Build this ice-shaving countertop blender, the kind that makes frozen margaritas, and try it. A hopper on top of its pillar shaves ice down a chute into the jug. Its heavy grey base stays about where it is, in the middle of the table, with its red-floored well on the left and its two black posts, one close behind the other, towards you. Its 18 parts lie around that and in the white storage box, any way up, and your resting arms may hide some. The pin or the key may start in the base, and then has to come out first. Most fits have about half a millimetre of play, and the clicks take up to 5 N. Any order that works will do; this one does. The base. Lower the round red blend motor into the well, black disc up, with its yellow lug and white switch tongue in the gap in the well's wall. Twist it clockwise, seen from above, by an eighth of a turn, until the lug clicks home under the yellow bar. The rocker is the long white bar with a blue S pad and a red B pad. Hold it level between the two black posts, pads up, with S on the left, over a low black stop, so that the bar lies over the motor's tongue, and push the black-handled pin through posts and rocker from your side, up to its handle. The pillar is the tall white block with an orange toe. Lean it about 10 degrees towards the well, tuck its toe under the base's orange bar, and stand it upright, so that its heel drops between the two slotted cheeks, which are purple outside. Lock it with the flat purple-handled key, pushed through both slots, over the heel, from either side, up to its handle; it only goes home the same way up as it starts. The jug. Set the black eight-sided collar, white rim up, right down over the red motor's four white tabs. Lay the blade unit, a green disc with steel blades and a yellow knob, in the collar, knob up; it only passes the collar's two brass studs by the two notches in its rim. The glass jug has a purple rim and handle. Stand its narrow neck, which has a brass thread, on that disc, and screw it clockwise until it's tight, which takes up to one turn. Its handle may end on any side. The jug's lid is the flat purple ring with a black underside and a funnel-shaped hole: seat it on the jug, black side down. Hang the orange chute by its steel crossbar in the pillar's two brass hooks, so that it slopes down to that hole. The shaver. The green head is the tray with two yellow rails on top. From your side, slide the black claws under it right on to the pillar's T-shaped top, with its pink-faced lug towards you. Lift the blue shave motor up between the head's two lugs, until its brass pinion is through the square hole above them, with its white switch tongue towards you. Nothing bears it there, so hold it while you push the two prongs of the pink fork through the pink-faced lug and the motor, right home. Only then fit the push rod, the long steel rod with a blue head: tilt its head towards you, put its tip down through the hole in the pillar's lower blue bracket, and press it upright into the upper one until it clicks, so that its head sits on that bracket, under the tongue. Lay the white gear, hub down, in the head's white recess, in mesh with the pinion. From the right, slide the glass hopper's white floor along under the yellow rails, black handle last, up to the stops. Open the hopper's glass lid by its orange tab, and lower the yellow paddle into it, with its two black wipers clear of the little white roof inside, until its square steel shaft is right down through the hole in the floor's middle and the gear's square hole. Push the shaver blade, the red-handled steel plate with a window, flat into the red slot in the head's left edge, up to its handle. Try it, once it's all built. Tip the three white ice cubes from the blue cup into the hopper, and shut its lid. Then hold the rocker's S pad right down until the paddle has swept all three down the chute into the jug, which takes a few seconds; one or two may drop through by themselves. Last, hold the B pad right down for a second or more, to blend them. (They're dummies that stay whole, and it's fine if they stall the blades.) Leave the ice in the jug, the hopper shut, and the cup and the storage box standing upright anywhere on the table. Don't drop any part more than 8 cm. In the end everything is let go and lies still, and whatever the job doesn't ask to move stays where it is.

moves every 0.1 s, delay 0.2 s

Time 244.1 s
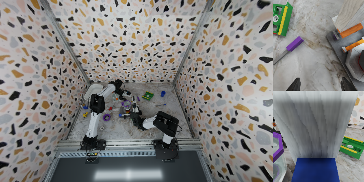C551 R501697365495520598599487508024 L482706392566574486467512407061

R496514498494501498490
R497515498495501498490
R498515498497501498490
R499513498
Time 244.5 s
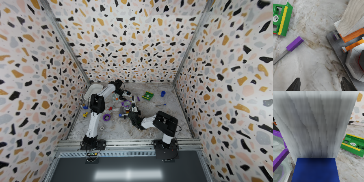C551 R499699365495524597599488508024 L482706392566574486467512407061

R500510498
R500504499
R500502499
R500502499
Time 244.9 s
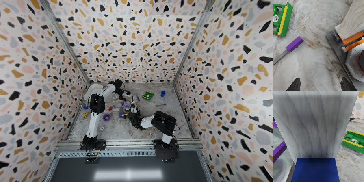C551 R499702365496526597599487508024 L482706392566574486467512407061

R500502499
R500502499
hold
hold
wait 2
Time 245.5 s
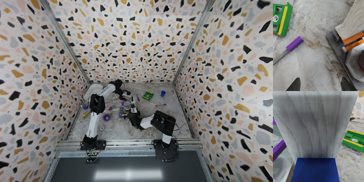C551 R499702365496526596599487508024 L482706392566574486467512407061

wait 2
R500501499
R500503499
R500503499
R501502499
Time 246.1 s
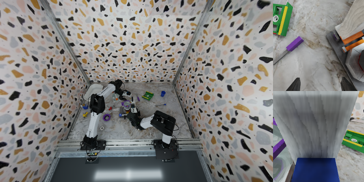C551 R499702365497526597599486507024 L482706392566574486467512407061

R502501499
hold
R502501499
R502501499
R502501499
R502501499
R502501499
R502501499
R502502499
R502502499
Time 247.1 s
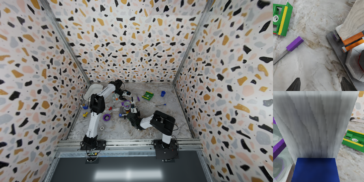C551 R498703365496525597599487507024 L482706392566574486467512407061

R502502499
R502502499
R502502499
R502502499
R502502499
R502502499
R502502499
R502502499
R501502499
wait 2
